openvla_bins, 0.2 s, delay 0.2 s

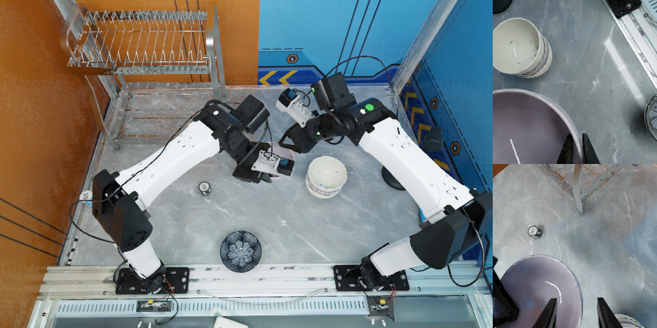R 106 -66 752, -54 13 83, 64 -58 51, 35. L 57 35 744, 53 53 67, -42 84 -33, 8. Camera 862, -1 -51 -86

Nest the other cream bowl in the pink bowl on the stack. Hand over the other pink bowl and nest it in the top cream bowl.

127 134 136 130 129 128 96 128 128 128 128 128 128 0
